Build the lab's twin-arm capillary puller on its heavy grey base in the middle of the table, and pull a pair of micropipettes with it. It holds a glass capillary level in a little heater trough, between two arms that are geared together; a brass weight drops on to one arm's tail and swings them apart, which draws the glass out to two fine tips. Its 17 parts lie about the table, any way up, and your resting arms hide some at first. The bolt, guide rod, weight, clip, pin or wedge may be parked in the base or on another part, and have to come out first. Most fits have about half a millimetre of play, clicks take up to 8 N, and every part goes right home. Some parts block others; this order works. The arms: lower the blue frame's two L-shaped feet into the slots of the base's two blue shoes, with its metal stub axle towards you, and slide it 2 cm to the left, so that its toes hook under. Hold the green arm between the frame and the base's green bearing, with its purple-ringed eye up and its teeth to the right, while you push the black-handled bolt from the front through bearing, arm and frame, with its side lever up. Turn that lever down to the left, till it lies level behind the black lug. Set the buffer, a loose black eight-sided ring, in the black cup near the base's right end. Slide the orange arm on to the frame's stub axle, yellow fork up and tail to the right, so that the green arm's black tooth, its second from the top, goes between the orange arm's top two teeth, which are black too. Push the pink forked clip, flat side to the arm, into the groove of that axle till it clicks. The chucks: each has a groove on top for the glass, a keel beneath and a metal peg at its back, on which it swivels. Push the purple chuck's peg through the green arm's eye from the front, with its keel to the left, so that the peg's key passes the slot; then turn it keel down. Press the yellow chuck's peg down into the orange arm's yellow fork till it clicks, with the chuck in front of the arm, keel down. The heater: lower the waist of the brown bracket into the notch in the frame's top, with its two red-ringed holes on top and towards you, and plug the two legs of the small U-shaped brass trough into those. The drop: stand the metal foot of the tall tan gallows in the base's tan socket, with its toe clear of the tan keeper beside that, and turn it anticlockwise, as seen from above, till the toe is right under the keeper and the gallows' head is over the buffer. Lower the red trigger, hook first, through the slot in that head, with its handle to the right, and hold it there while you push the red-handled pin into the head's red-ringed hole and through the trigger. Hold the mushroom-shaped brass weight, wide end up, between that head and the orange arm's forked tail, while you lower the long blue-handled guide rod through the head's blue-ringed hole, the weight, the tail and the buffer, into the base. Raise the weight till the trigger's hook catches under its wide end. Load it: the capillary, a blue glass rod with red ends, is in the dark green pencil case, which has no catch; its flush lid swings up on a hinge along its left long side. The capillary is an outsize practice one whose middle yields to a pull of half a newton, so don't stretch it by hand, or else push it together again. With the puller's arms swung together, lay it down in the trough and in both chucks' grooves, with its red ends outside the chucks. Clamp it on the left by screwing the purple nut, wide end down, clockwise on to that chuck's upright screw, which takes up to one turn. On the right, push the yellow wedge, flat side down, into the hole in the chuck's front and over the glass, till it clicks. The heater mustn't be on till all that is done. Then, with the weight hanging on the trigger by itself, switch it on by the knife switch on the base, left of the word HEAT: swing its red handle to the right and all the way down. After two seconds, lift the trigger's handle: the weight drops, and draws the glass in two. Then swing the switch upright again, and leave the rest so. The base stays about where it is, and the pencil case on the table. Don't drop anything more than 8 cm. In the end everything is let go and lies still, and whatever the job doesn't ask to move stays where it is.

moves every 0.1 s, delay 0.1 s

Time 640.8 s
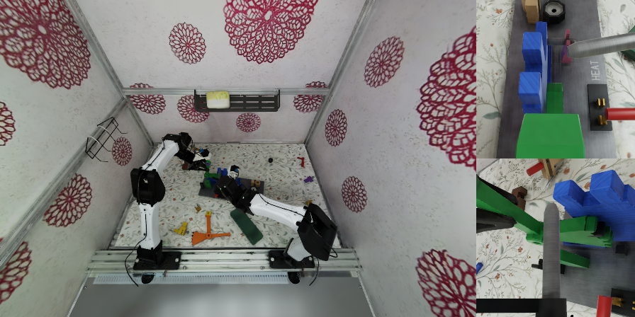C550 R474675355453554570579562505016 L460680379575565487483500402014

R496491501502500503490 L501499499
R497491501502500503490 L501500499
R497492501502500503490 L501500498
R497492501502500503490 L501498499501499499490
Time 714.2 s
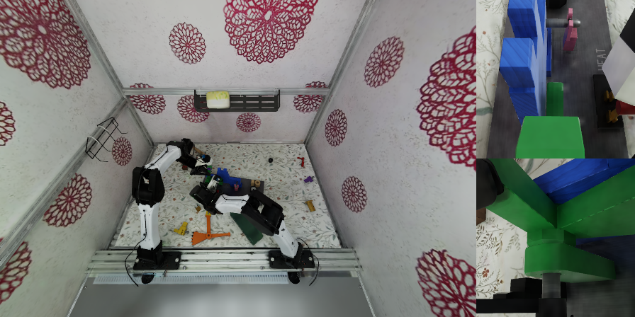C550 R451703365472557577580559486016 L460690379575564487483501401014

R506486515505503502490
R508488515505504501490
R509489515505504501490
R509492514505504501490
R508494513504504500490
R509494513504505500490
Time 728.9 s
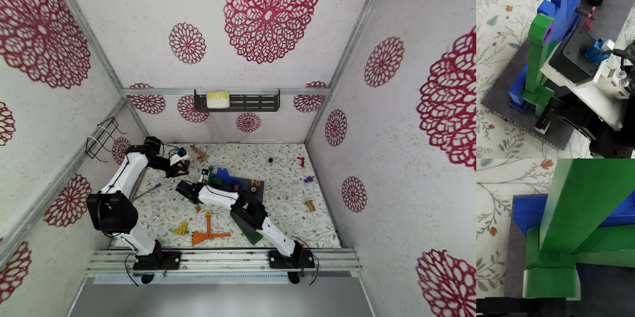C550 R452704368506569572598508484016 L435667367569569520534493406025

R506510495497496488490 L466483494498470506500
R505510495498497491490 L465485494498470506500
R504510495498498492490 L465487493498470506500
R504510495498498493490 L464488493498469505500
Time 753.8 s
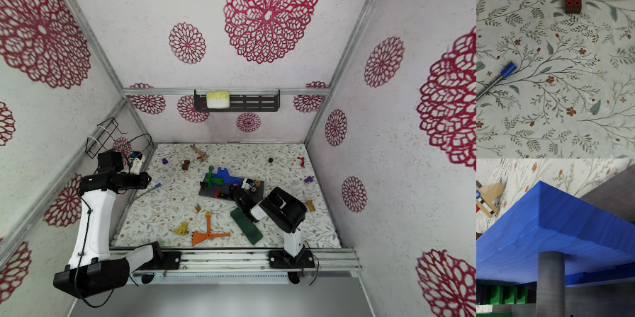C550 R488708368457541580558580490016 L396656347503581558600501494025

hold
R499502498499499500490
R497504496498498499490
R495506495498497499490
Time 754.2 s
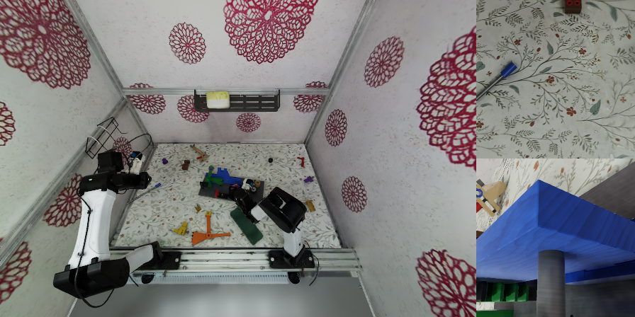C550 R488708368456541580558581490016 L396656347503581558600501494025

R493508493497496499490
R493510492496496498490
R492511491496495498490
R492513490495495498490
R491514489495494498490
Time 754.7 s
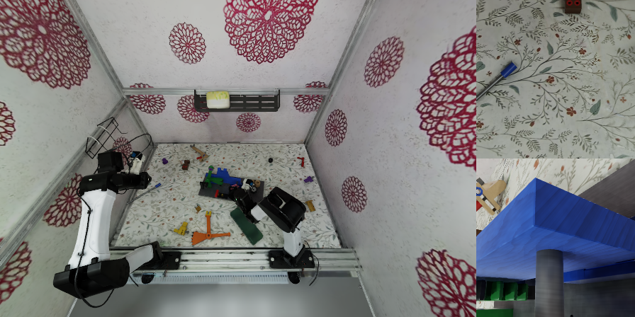C550 R487709368456541580558581491016 L396656347503581558600501494025

R490516487494493497490
R489517486493493497490
R489517486493493497490
R489517486493493497490
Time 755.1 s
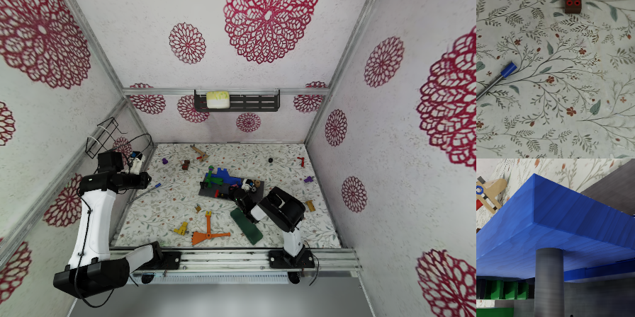C550 R487709368455541580558581491016 L396656347503581558600501494025

R490515490495495497490
R490514493496497497490
R490513496497498497490
R492511498498500498490
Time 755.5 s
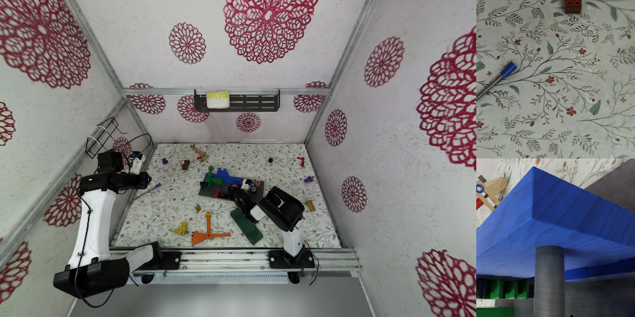C550 R486710368454540579557582491016 L396656347503581558600501494025

R494508501499502498490
R495504503500503499490
R496502503500503499490
R496499503
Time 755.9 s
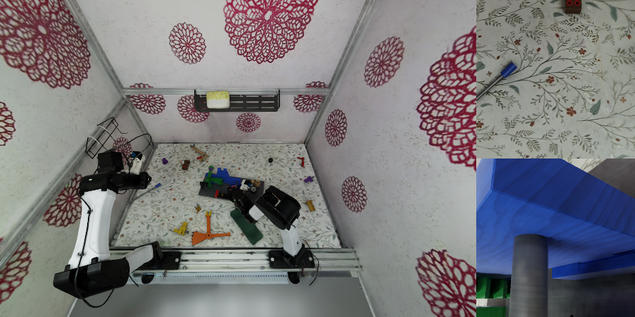C550 R485712368455542579558581490016 L396656347503581558600501494025

R496496503
R496497503
R496497502
R496497502
R496498502
R496498502
R496498502
R496498502
R496498502
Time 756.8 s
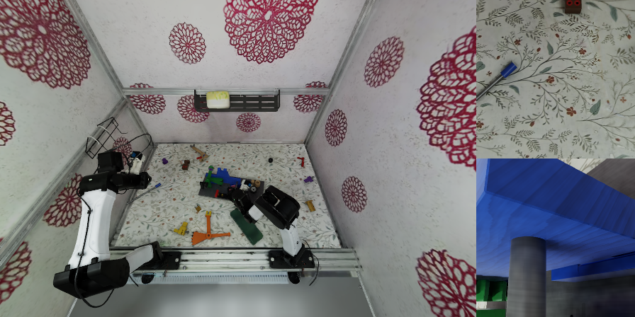C550 R485712368455541579557581490016 L396656347503581558600501494025

R497499501
hold
R502503499
R502503499
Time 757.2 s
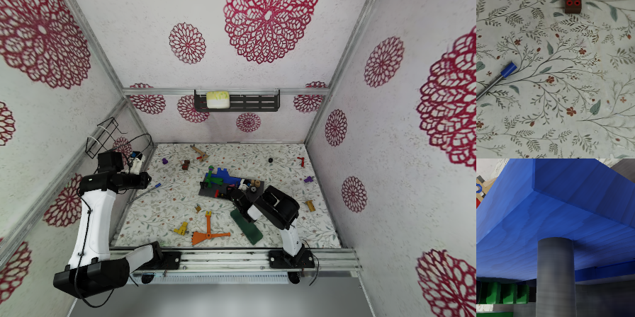C550 R484711369456540580557581491016 L396656347503581558600501494025

hold
hold
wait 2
R499496490 L511508494495499499500
R498491480 L523516489490498499500
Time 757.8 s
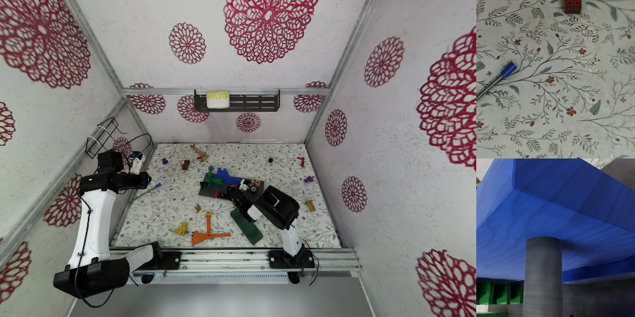C550 R484712369457541580558581490016 L397656347503581558600501494025

R499491481 L520516488490498499500
R506487483501499500490 L520522484487495499500
R512485489 L519525481486492499500
R516486488502499500490 L527530478483492499500
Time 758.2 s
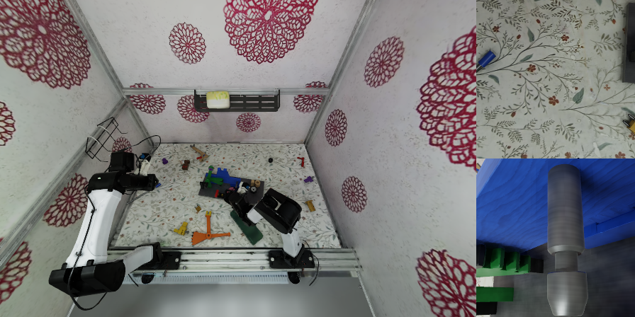C550 R483710363455542579559580490016 L406661345505586550600499492025

R513488492 L518524482486493500500
R515487492502497500490 L515523482486491500510
R517486490502495500490 L517526482484490501510
R520483487503493500490 L525531479482491501506
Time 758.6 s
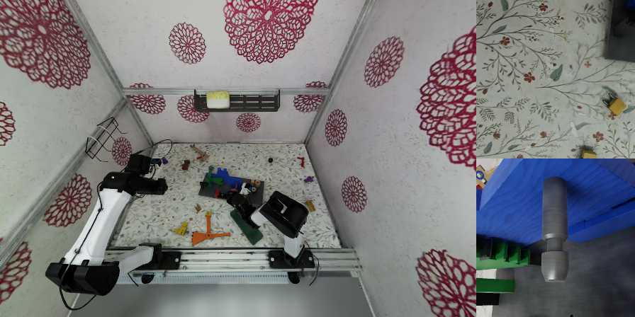C550 R486708360455542579559580491016 L414666340506591541600496494031

R514485490502494501490 L518526483485492501500
R516485487503492500490 L516525482485491501506
R521484483503490500490 L518525481484490501506
R529481479503488499490 L525529478482492501500
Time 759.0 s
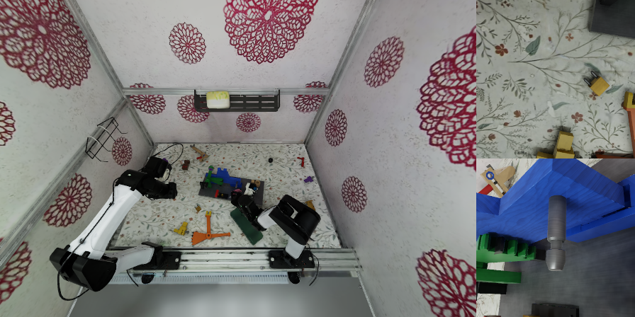C550 R493704356451540577559580495016 L424673336506596528600494498040

R521483484503489500490 L519525481484493502500
R520483483503487499490 L518524480484492502500
R523488480502484498490 L521525479484492501500
R532487475502482497490 L527529476481492501500
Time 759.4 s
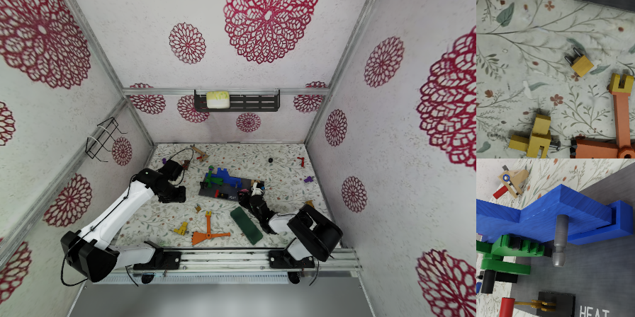C550 R502697353445537575558581502016 L433680332505599516600494502040

R521490478502484498490 L520524480484493501500
R517494478501481497490 L521523480484492501500
R518500479500479496490 L523523479484492500500
R526499479501478496490 L528527477482493501500
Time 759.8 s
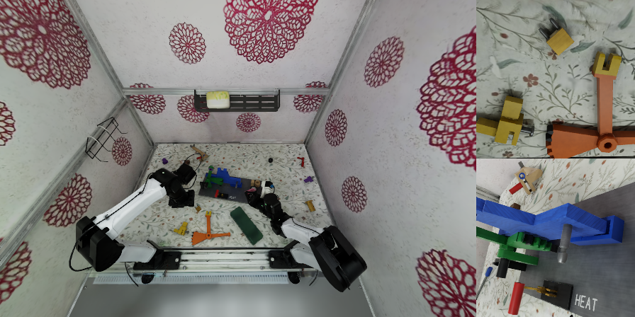C550 R511691351439534572558581510016 L441686328506600504600494506040

R515498479501480498490 L521522480485494501500
R509500480501476498490 L521522481485493501500
R507501484501475498490 L522520480485493501500
R511496490503476499490 L523522480484494501500
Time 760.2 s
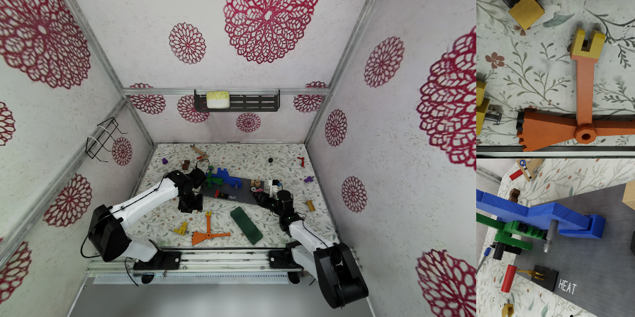C550 R521692349431537563558579517016 L450693323507599490599494510040

R504490491505478501490 L519518482486495501500
R500490493506477502490 L514513485488495501500
R500492496506478502490 L511510487490496502500
R503492500506480502490 L510510487490496502500
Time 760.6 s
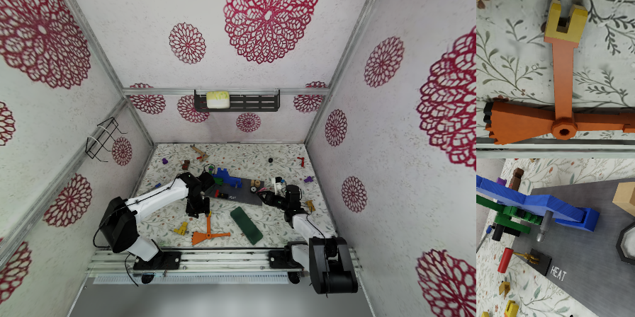C550 R525692350423537552556579526016 L457698319508598480599494513040

R502491500507482502490 L509509489491497502500
R499491496506485503490 L506505491493497502500
R498492495505487503490 L502503493494497502500
R498493496505489503490 L499501494495498502500
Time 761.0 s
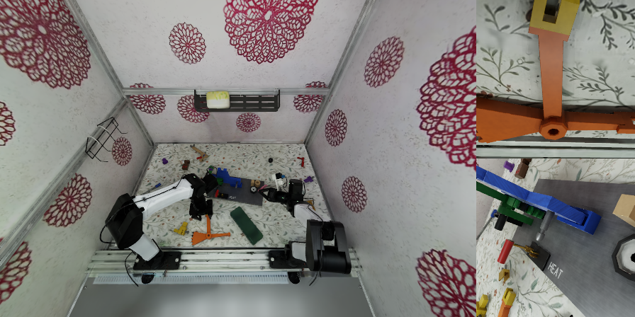C550 R526691353419536545553578534016 L459700318509597476599494514040

R500493500504489503490 L498500495496498503500
R501493501504490503490 L497500495496499503500
R500493500504491504490 L497500495496499503500
R499492496503493504490 L497501495496499503500
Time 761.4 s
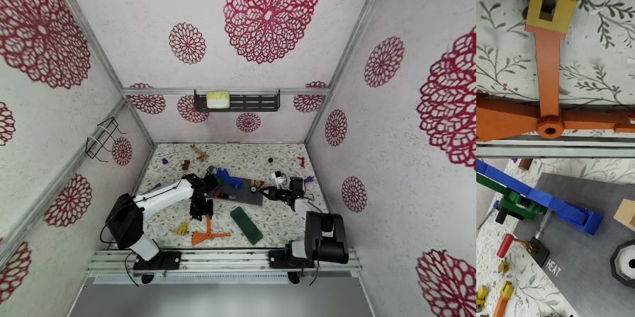C550 R527692354416536541552577538016 L460700318510596476599494515040

R498492494503494504490 L497500495496499503500
R498491495502495504490 L497500495496499503500
R498490496503496504490 L497500495496499503500
R498491496502496505490 L497500495496499503500
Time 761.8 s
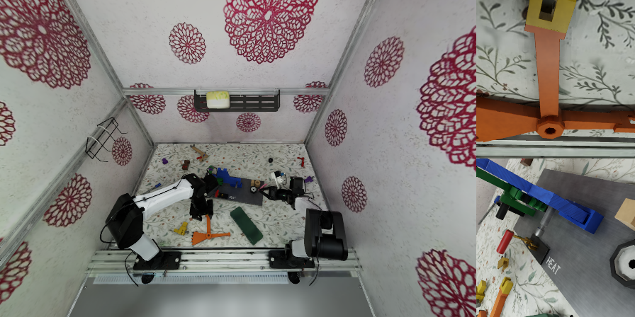C550 R527692354415536539551576540016 L460700318510596476599494515040

R498491496502496505490 L497500495496499503500
R498491496502496505490 L496500495496499503500
R499491496502496504490 L496500495497499503500
R499491496502496504490 L497500496498499502500
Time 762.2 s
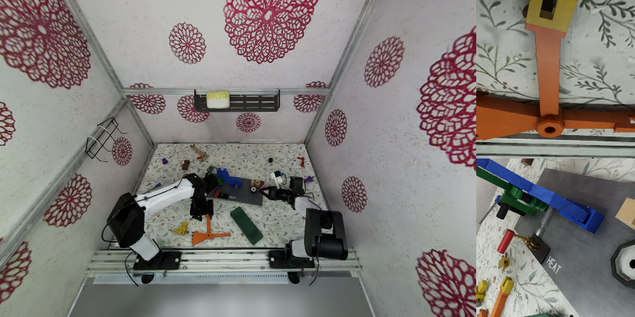C550 R527692354415536538550576540016 L460700317509596474599495516040

R499491496502497504490 L497500497
R499491496502497505490 L498500497
R498491496502497505490 L498500497
R498491496502497505490 L498500497
R498491496502497505490 L498500497
R498491496502497505490 L498500497
R499491496502497505490 L498500497
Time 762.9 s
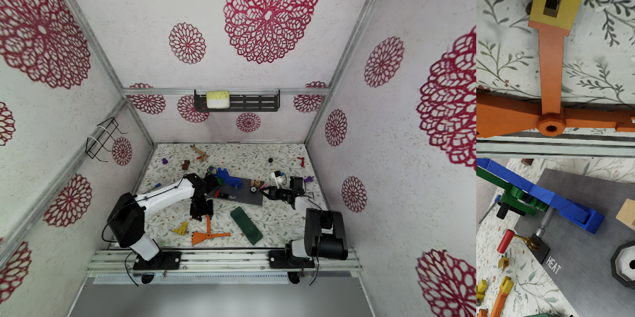C550 R527692354415536538550576541016 L460700317509596474599496516040

R499492496502497504490 L498500498
R499493496502497503490 L498500499
R499494496501497503490
R499494496501497503490
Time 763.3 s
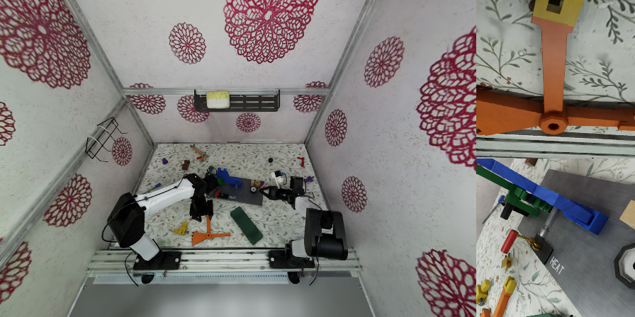C550 R527691354414535538549577541016 L459700316508596473599497517040

R499494496501498503490
R499494497501498503490
R499494497501498503490
R499494497501498503490
R499494497501498503490
R499494497501498503490 L501513495
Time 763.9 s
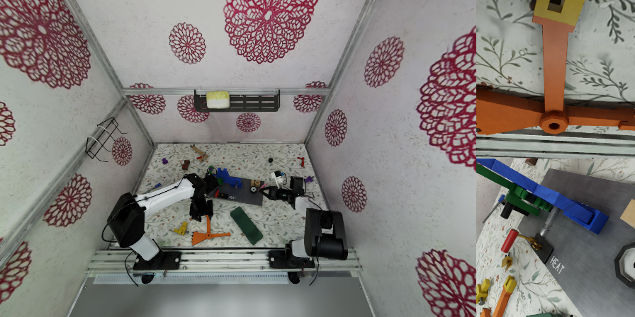C550 R527691354414534538549577541016 L459700316508596473599497517040

R499494497501498503490 L502526491501501501500
R499495498 L502536488
R499497498 L505536491
R499498499 L507527499504499499500
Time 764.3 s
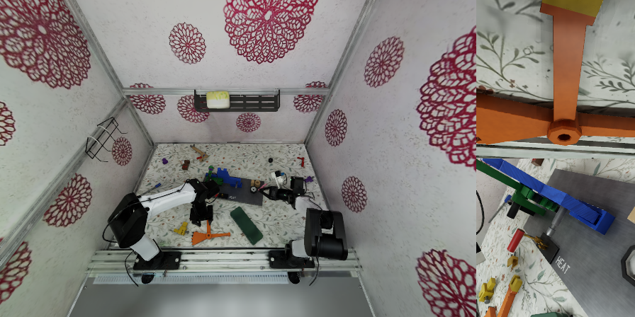C550 R527690353413532537547578542016 L458707312505595471599500515040

R500498499 L508523503504499498500
L507521503504499498500
L505520501503499499500
L503518500
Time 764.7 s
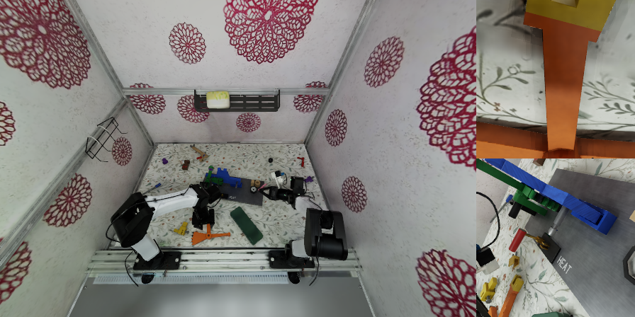C550 R527690353413532536546578542016 L459714310505596472599499515040

L503515501
L503514502
L502513501
L502513501
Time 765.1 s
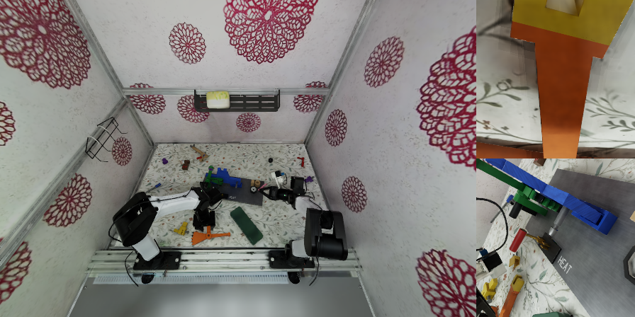C550 R527690353412532536546578542016 L460717310506596472599498515040

L501513500
L501512500
L501510500
L501507501
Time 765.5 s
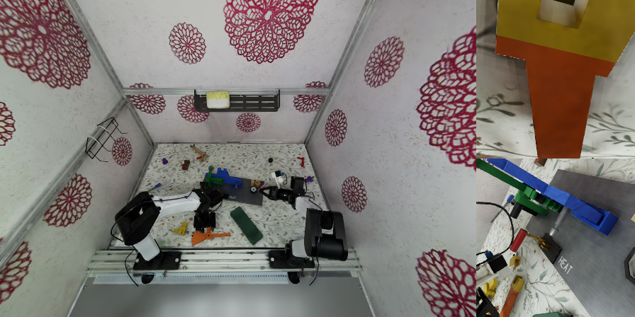C550 R527690353412532536546578543016 L460719310506596473599498515040

L500506501
L499505501
L499505501
L499505500
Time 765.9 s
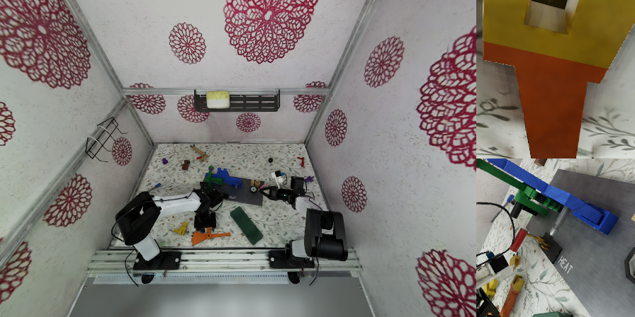C550 R527690353412532536546578543016 L461720310507596473599497515040

L499505500
L499505501
L498505501
L498504500
L499504500
L499504500
L498504501
L499504501
L499504501
L499504500
L499504501
L499504501
L499504501
L499504501
L499504501
L498504500
L498503500
L499502501
hold
